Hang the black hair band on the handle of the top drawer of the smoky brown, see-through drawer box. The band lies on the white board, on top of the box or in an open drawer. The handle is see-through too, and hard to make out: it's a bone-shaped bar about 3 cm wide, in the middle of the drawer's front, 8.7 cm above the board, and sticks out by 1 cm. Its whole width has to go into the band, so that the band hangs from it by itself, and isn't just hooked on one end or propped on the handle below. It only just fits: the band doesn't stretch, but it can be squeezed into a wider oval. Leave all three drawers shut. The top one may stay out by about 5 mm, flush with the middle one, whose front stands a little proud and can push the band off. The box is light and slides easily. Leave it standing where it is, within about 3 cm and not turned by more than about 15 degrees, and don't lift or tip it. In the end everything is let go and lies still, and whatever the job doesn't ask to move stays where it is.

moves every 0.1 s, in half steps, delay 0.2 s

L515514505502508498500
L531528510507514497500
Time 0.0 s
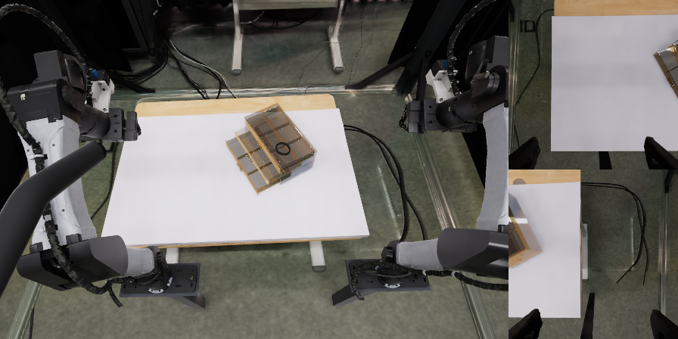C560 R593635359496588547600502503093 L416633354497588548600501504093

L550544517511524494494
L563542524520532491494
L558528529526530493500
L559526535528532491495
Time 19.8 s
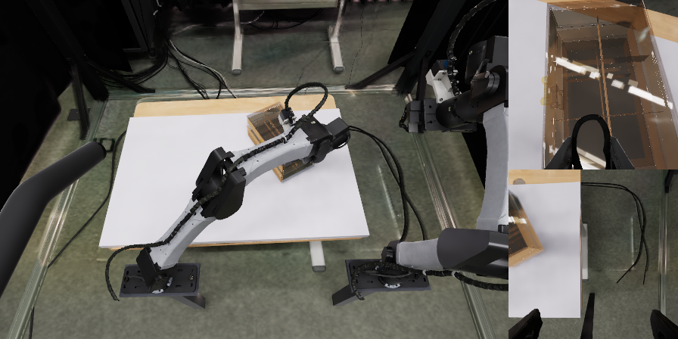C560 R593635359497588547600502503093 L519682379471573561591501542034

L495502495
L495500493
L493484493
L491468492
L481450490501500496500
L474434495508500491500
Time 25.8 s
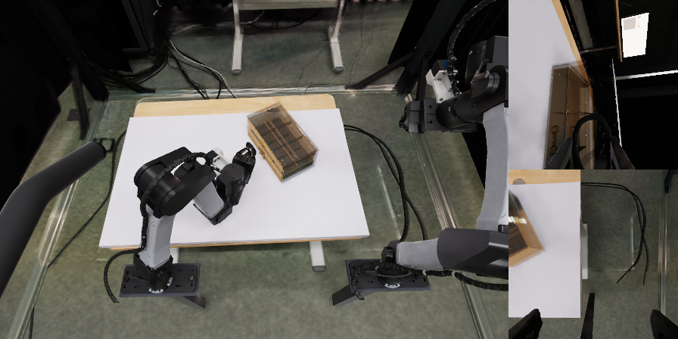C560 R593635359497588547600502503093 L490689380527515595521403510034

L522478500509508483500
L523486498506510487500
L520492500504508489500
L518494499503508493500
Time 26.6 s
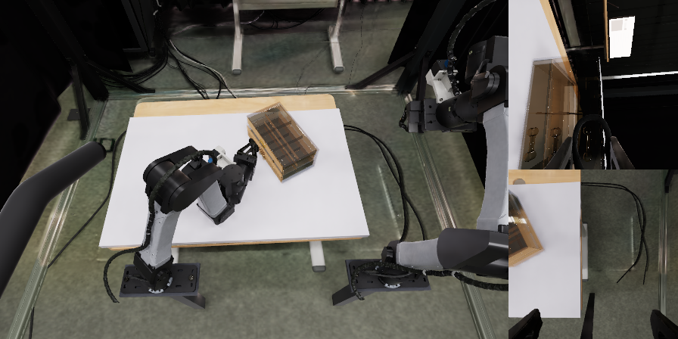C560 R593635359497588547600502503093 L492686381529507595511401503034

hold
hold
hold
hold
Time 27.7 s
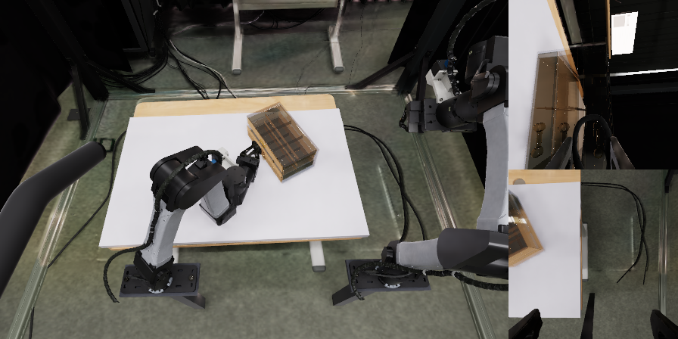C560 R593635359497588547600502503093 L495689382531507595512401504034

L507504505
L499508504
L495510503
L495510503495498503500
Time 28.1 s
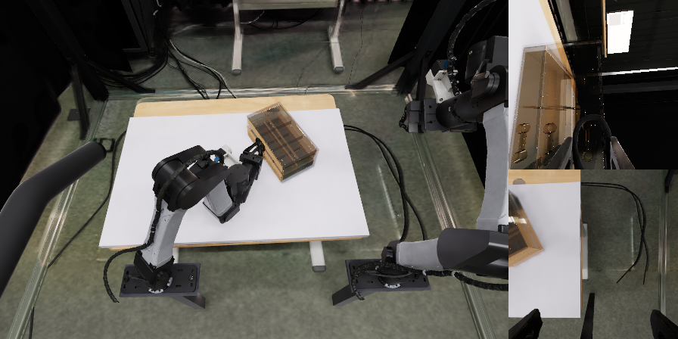C560 R593635359497588547600502503093 L497687382532505595510401502034

L496512501495498503500
L493510503495498503500
L496508501
L496504501
hold
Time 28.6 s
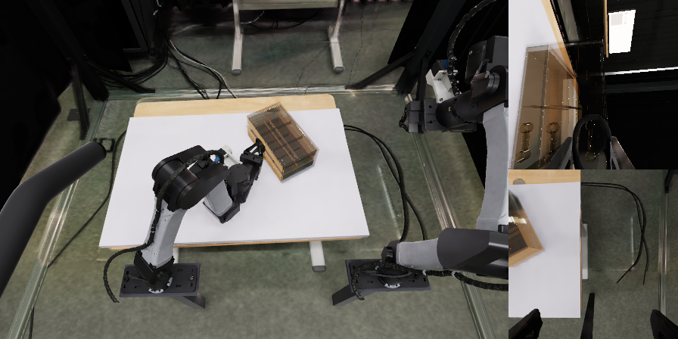C560 R593635359497588547600502503093 L497688382532506595511401503034

hold
hold
hold
L500496500
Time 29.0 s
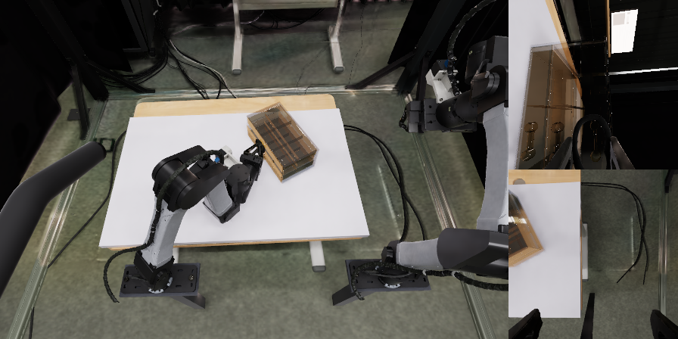C560 R593635359497588547600502503093 L497689382532508595512401504034

L500496500
L500496500
L500496500
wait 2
L500494502
L500492502
L501494504
L504492503
L506492503
L507490505
L511490508
L513490508
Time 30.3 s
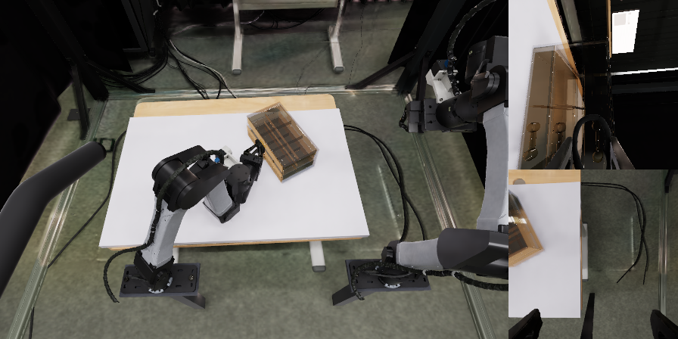C560 R593635359497588547600502503093 L497689383531508595512401505034

L515494509
L515496509
L509500506
L506502503
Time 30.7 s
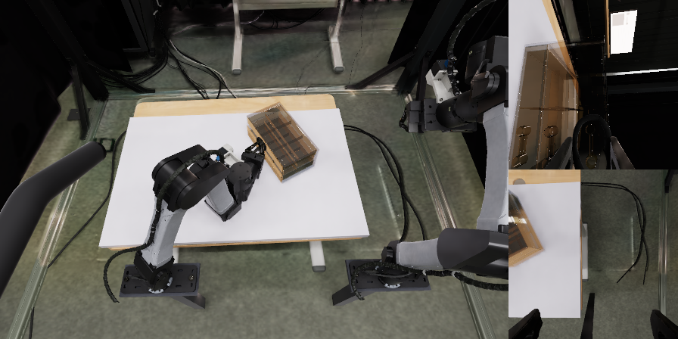C560 R593635359497588547600502503093 L498688384531507595511401504034

L504504501
L504504501
L504502501
L504502501
L504502501
L504502501
L504502501
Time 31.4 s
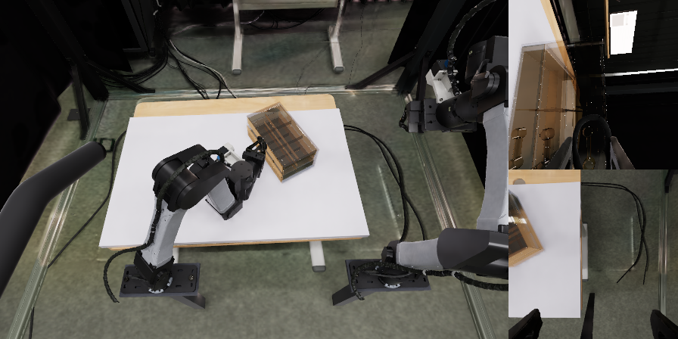C560 R593635359497588547600502503093 L499688385531507595511401504034

hold
hold
hold
hold
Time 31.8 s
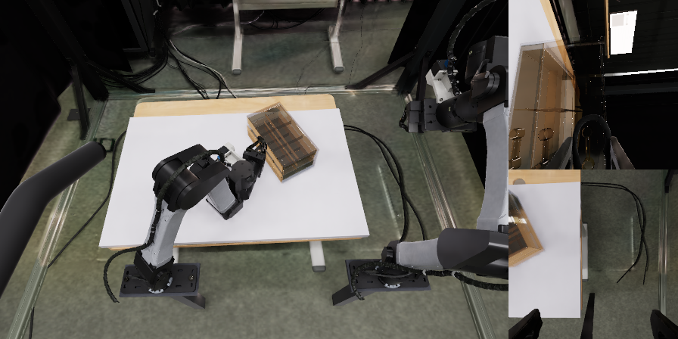C560 R593635359497588547600502503093 L499687385531507595511401504034

hold
L500504500500500500505
L500506500500500500505
L500504500500500500508
L500502500500500500506
L500504500500500502509
L500506498500500502506
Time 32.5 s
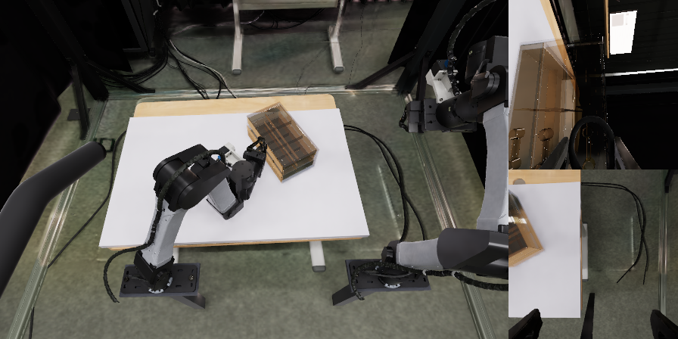C560 R593635359497588547600502503093 L499688385531507595511401503041

L500506498497500504508
L498506498497500504506
L498506500497500504507
L498508500495500505505
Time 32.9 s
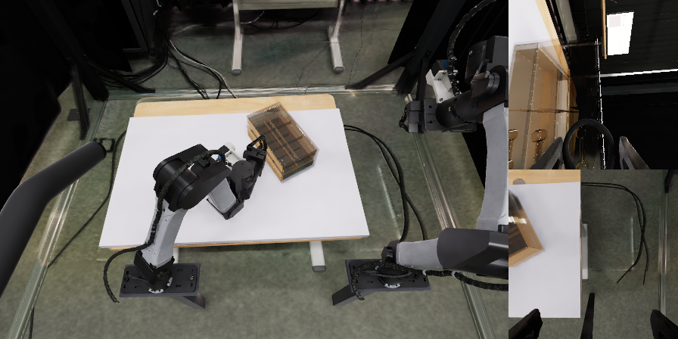C560 R593635359497588547600502503093 L499686385530504595509400502053

L504510489495500505500
L510512479495500507500
L516512470495500507500
L519512465495502507500
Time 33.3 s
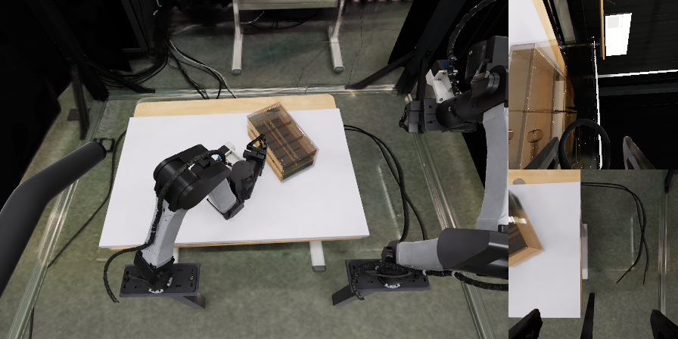C560 R593635359497588547600502503093 L499686385530504595509400501057

L508510459492502511500
L497508453489504514500
L481504452487504518500
L469498460488502518500
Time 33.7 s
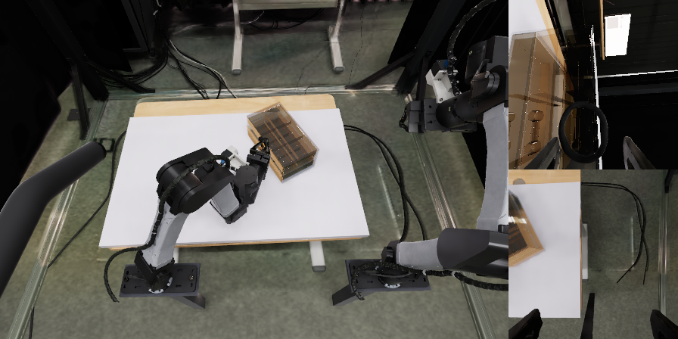C560 R593635359497588547600502503093 L502686380530504595510400501057

L465486471491500515500
L471478478496500511500
L478482486498500510500
L480486488498500510500
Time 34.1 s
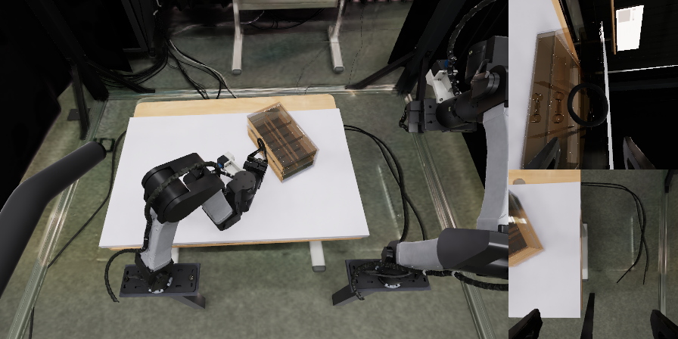C560 R593635359497588547600502503093 L499686374531513594517402508057

L480488488498500510500
L478484486498500510500
L480480486501500508500
L478482486500500510500
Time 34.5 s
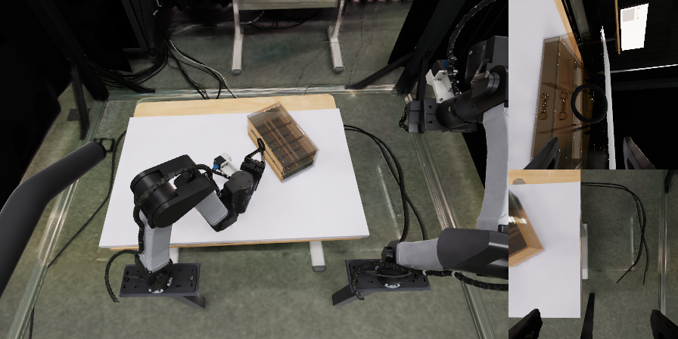C560 R593635359497588547600502503093 L497686372531517594521403510057

L482486488501500508500
L485486493501498506500
L491486496
L490486498
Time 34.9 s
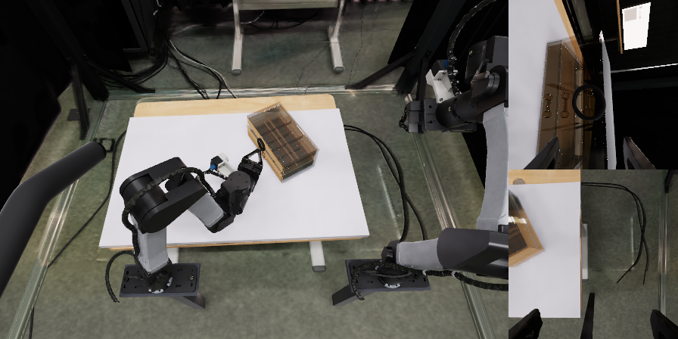C560 R593635359497588547600502503093 L495685370530519593523403512057

L490484498
L490482498
L490484500
L492492501
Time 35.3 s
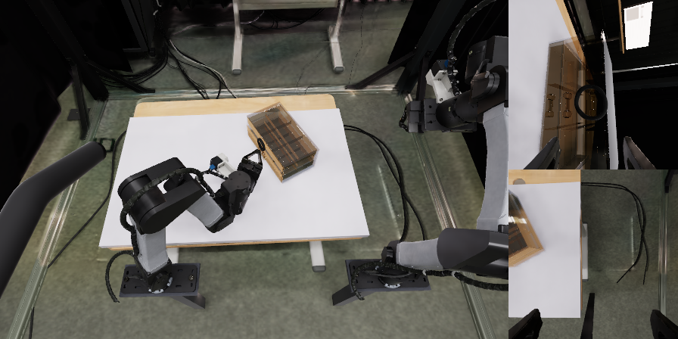C560 R593635359497588547600502503093 L495685370530519593524404512057

L496498499
hold
hold
hold
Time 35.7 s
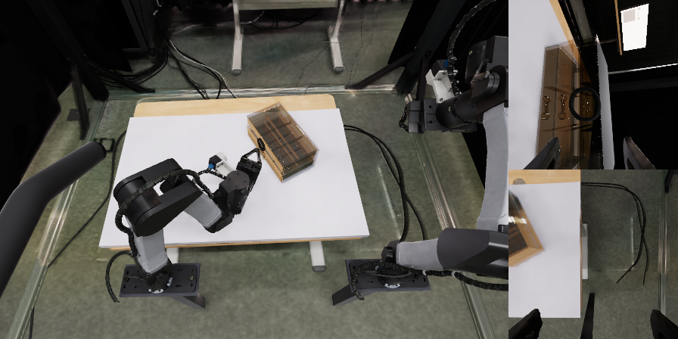C560 R593635359497588547600502503093 L494683370529518594525404511057

hold
hold
hold
hold
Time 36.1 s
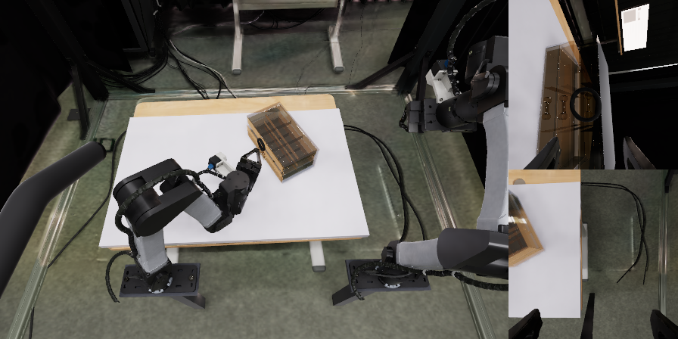C560 R593635359497588547600502503093 L494683370529518594525404511057

hold
hold
hold
hold
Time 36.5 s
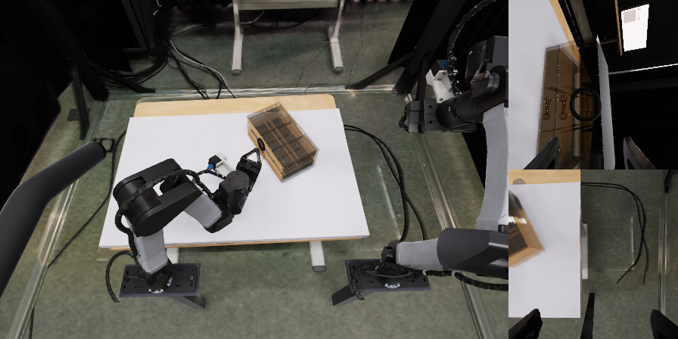C560 R593635359497588547600502503093 L494683370529518594525404511057

hold
hold
hold
hold
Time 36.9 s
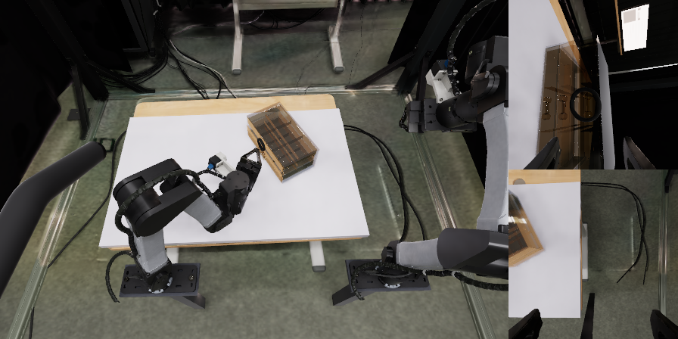C560 R593635359497588547600502503093 L494683370529518594525404511057

hold
hold
hold
hold
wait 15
done
